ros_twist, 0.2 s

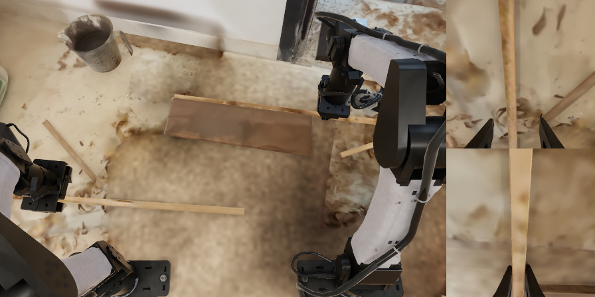R 376 -232 5, -1 -1 -100, -99 17 1, 12. L 173 369 40, 10 7 -99, 99 -8 9, 47. Camera -9 -11 704, 39 4 -92, 0 -100 -5

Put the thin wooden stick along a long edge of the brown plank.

right_twist: {linear: {x: 0.000, y: 0.000, z: 0.000}, angular: {x: 0.00, y: 0.00, z: 0.00}}
right_gripper: {position: 0.000}
left_twist: {linear: {x: 0.000, y: 0.000, z: 0.000}, angular: {x: 0.00, y: 0.00, z: 0.00}}
left_gripper: {position: 0.046}
